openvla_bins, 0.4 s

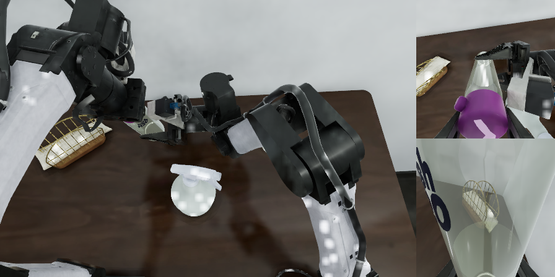R -139 -32 728, -99 7 15, -4 -98 20, 52. L -148 -51 608, 10 17 98, 99 7 -11, 48. Camera 720, -1 -43 -90

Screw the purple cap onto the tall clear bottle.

128 127 128 130 129 130 114 126 124 128 128 126 99 105
